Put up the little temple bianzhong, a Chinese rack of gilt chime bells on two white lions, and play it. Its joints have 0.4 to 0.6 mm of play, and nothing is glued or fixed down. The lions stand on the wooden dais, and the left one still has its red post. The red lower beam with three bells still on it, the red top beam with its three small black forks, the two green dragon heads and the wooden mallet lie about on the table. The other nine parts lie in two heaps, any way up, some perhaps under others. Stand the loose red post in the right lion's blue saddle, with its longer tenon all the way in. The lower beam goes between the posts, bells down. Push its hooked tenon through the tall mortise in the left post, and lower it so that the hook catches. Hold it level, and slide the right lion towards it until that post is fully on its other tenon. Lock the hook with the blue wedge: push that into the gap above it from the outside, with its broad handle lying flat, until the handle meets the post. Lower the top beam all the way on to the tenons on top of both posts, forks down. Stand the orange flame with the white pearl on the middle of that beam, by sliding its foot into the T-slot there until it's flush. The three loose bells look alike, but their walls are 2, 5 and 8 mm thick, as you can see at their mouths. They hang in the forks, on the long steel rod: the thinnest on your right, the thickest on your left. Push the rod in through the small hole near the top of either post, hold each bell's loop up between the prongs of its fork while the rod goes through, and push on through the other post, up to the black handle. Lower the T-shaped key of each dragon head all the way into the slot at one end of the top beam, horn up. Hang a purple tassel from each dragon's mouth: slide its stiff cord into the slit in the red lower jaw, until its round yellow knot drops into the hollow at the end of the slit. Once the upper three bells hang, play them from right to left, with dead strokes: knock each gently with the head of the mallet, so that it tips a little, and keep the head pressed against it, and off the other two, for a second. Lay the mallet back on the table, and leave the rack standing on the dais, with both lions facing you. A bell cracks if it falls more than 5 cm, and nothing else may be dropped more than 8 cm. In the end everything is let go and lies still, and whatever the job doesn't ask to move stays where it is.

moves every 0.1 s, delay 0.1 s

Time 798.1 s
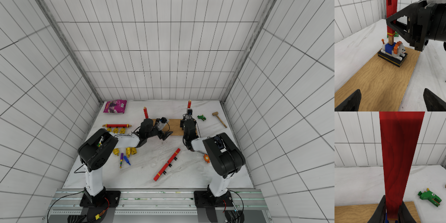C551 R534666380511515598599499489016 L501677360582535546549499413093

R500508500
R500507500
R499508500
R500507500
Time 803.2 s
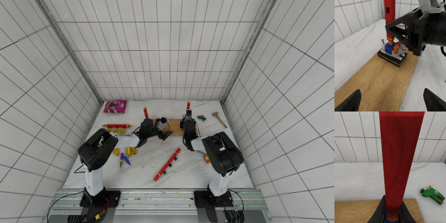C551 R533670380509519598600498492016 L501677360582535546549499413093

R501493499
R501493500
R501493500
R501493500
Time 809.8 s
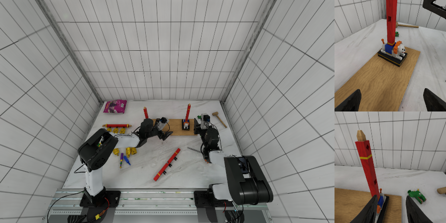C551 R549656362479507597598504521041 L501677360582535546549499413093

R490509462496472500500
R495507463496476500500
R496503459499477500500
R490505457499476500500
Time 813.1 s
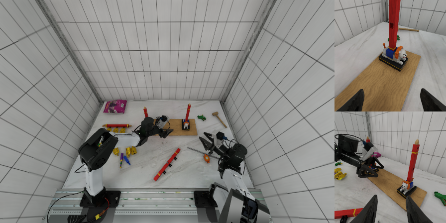C551 R547653331434503575575500566041 L505669364583528548551497414079

L524432527499495483484
L523438523496496483489
L521439520495497484484
L519438518495497483489
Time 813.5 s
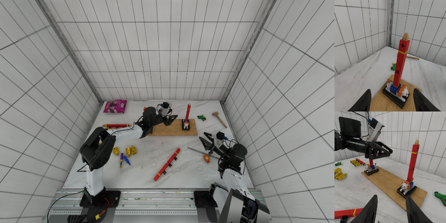C551 R547652331434503575575500566041 L512646373585512552553489416059

L515435516494497483484
L513433515493497482490
L503437523489495482494
L494442530485493482500
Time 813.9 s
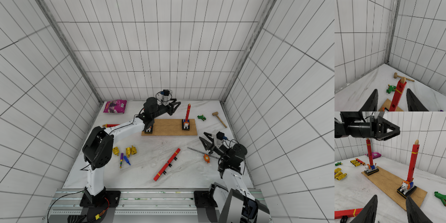C551 R547652331434503575575500566041 L517621379584496554552475418043

L483463536480491485500
L475482539476490488500
L476499534478491493500
L474512534478490495500
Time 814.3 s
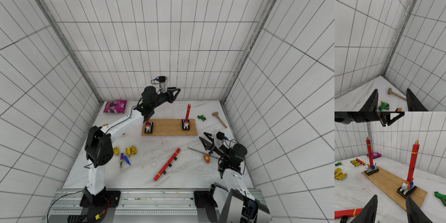C551 R547652331434503575575500566041 L511611388579494561553457427043

L474516532477490496500
L478513526481491497500
L472514527481490497500
L468516527481489498500
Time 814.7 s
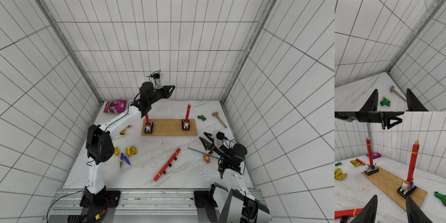C551 R547653331434503575575500566041 L504616397573506568558442443043

L471515524483490498500
L469519524483489498500
L467523523482489498500
L470521520483490498500
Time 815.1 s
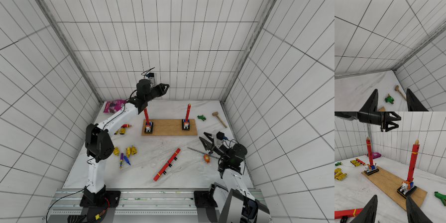C551 R547653331434503575575500566041 L494622404566518573562433460043

L467522520483489499500
L465523519483488499500
L467522516484489499500
L464525515484489499500
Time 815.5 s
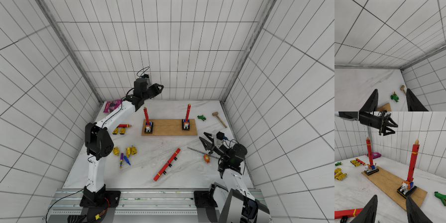C551 R547653331434503575575500566041 L485629409558529576565428478043

L463527514483488499500
L464525512484488499500
L463525510484488499500
L462526508484488499500
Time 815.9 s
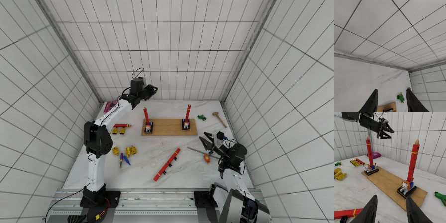C551 R547653331434503575575500566041 L475637412551540576567426495043

L464525507485488500500
L462526506485487500500
L461527504484487500500
L462526503485488500500
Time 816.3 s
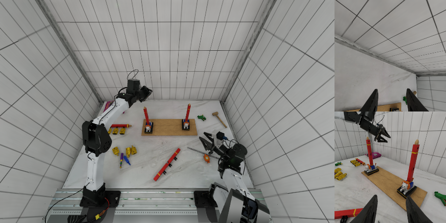C551 R547653331434503575575500566041 L463646413541553574566427516043

L460526501484487500500
L459527499484486500500
L462525497485487500500
L461526495484487500500
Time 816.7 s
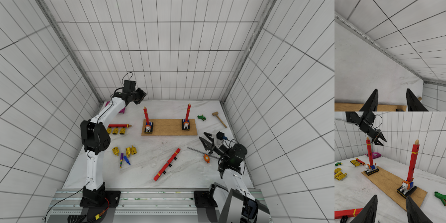C551 R547653331434503575575500566041 L452653413533564569563430534043

L460526493484486500500
L462525493485487500500
L460525490484486501500
L460526488483486501500
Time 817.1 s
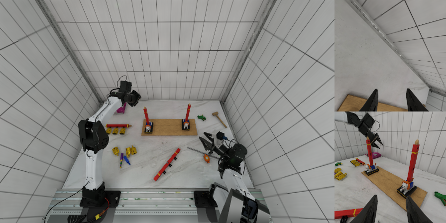C551 R547653331434503575575500566041 L441661411525573563558436551043

L463524488484487501500
L461524484484486501500
L460523482483485501500
L463521482484486501500
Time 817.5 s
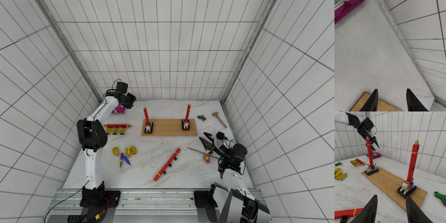C551 R547653331434503575575500566041 L430667408518582555550445566043

L462523479483486501500
L461523476482485501500
L465520477484486501500
L464520475483485501500
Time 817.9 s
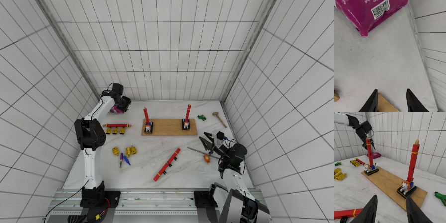C551 R547653331434503575575500566041 L421672403512588545542454578043

L463519472482485501500
L467517474484486501500
L465517470483485501500
L464517467481484501500
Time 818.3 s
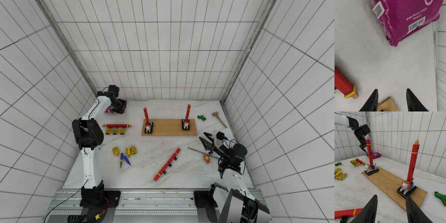C551 R547653331434503575575500566041 L411676398508593535531464588043

L469515468482486501500
L469515466481486502500
L471513465482486502500
L473511465483487502500
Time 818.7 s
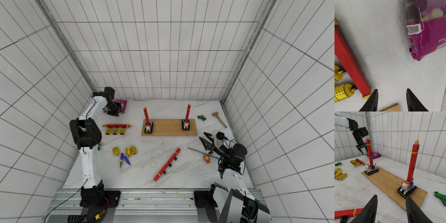C551 R547653331434503575575500566041 L402680390504598521518478596043

L479508472486490501500
L482507473487491501500
L485507475487492501500
L486506476488492502500
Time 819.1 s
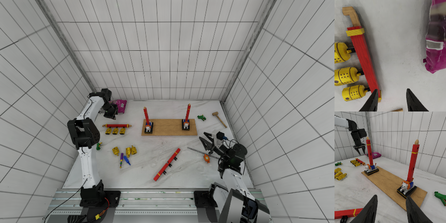C551 R547653331434503575575500566041 L397682386503599514511486598043

L486505477489493502500
L487504478490494502500
L488503479490494502500
L489504479490494501500
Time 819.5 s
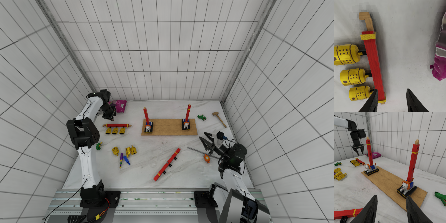C551 R547653331434503575575500566041 L395682383502599510506490599043

L489504478489494501500
L489504480490495501500
L491504482491496501500
L493502485492497502500
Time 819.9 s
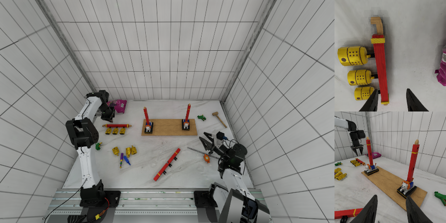C551 R547653331434503575575500566041 L393683381502600507504493600043

L495501487493498502500
L496501487494498502500
L496501488494498501500
L496501488494498501500
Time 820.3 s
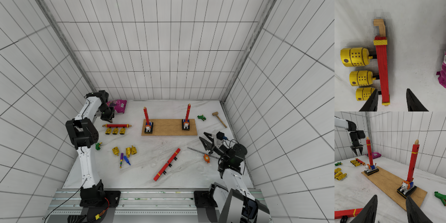C551 R547653331434503575575500566041 L393683381502600506503494600043

L497501489494498501500
L497501492496499501500
L498501495
L498500497
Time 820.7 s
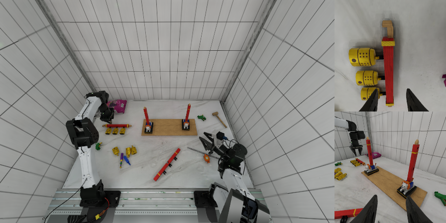C551 R547653331434503575575500566041 L392683378500600501502499600043

hold
hold
hold
hold
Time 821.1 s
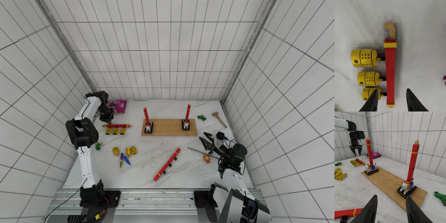C551 R547653331434503575575500566041 L391683378500600501502499600043

hold
L501508499500500500495
L501516499500500499495
L500520500501500499492
L499518505504500500494
L499508509505500500500
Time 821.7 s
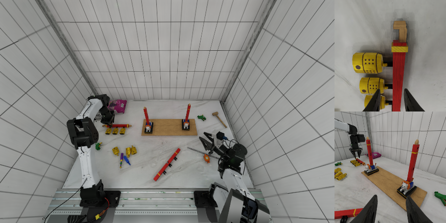C551 R547653331434503575575500566041 L392691374501600495501505600034

L499498511506500500500
L499495512507500500500
L499498510506500500500
L500501508505500500500
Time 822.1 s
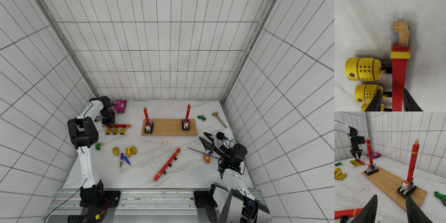C551 R547653331434503575575500566041 L391694375501600497501503600034

L500503507504500500500
L500503507504500500500
L500504507504500500500
L500504506504500500500
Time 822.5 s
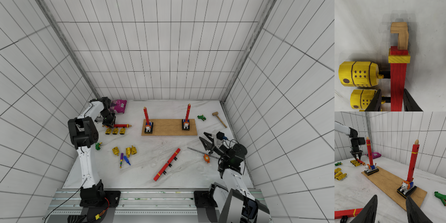C551 R547653331434503575575500566041 L391696376501600497501503600034

L500504506504500500500
L500504506504500500500
L500503507504500500500
L501502507504500500500
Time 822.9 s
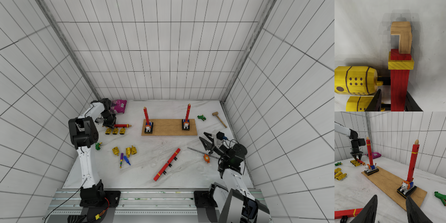C551 R547653331434503575575500566041 L391699376501600498501502600033

L501500506503500500500
L500500506503500500500
L501500506503500500500
L501500506503500500500
L500500506503500500500
L501500506
L501500505
L501500504
L501500503
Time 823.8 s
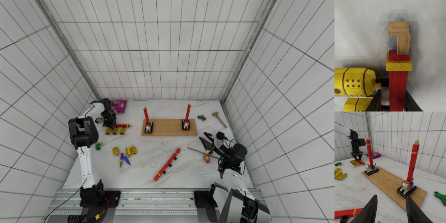C551 R547653331434503575575500566041 L391699376501600499501501600033

hold
hold
hold
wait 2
L501500499500500499475
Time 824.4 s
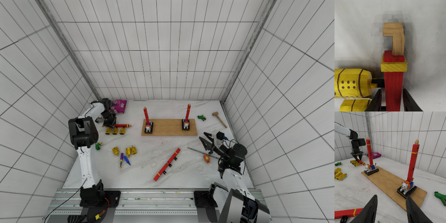C551 R547653331434503575575500566041 L391699377500600500501500600033

L501500500500500499475
L501500500500500499487
L501500500500500499491
L501500500500500499491
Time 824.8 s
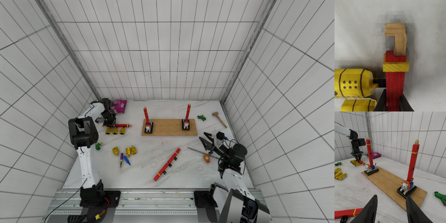C551 R547653331434503575575500566041 L391699377500600500501500600018

L501500500500500499491
L501491500
L501482500
L500469499
L500456499
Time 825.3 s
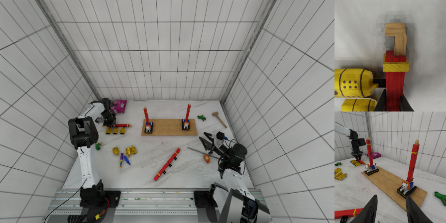C551 R547653331434503575575500566041 L391697377501600501501499600018

L500462497
L500474494
L500486490496500500490
L500488491497500500490
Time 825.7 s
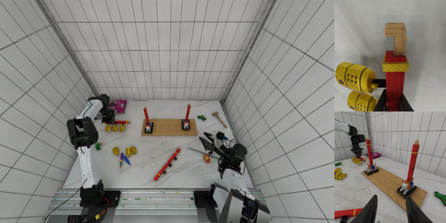C551 R547653331434503575575500566041 L391691378501600502501498600018

L500487494
L499488496
L499488497
L499491498
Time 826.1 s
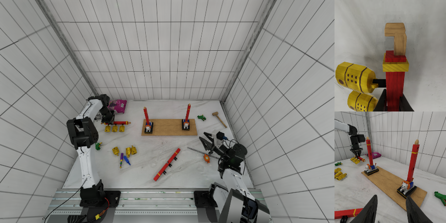C551 R547653331434503575575500566041 L392690377501600500501500600018

L499493498
L499495499
L499495500
L499495501
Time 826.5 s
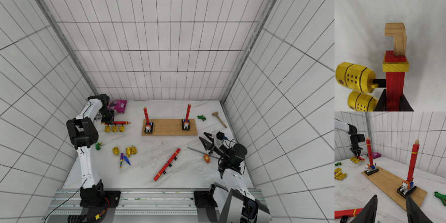C551 R547653331434503575575500566041 L392689377502600499501501600018

L499495501
L499496501
L499498501
hold
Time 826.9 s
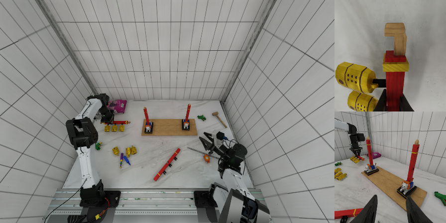C551 R547653331434503575575500566041 L392688377501600500501500600018

L499502500
L499502500
L499502500
L499502500
L499502500
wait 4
L509495510505504503490
L518488520510507505490
L521485523512508506490
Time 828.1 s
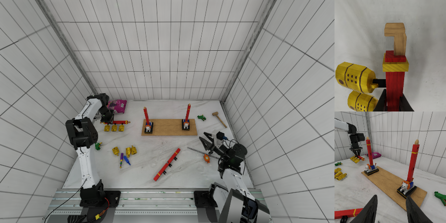C551 R547653331434503575575500566041 L391688378499600503502497600018

L530476531516511507490
L535471535519512508490
L538465538522513509490
L539461540524513510490
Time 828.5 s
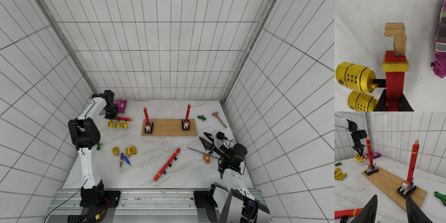C551 R547653331434503575575500566041 L402681386494598518513483598018

L541456539526513509490
L542453539527512509490
L544450537527511508490
L546447536528510507490
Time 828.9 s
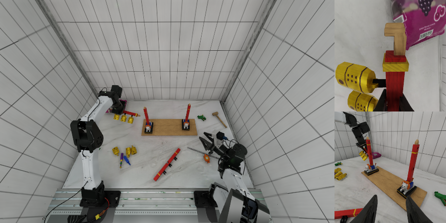C551 R547653331434503575575500566041 L417668395490590542529462588018

L548443533529510506490
L549438530530509505490
L549433526531508504490
L549431523531508503490
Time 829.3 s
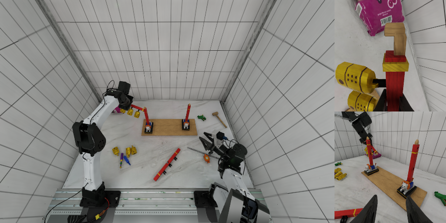C551 R547653331434503575575500566041 L432654401492578562539445574018

L549430518531507501490
L550430515531507500490
L550429510531506499490
L551427507531505498490
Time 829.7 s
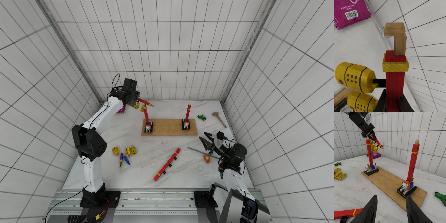C551 R547653331434503575575500566041 L447639402497563578545431557018

L552426501531504496490
L553425497531504494490
L554429490531503493490
L554430486531502491490
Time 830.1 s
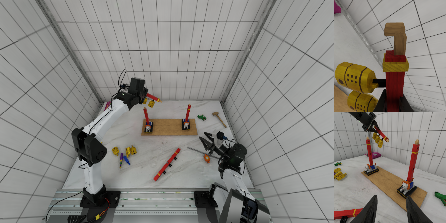C551 R547653331434503575575500566041 L462626399503548588546422541018

L550442483528501490490
L545450482526500489490
L539457482524499489490
L534469482521498489490
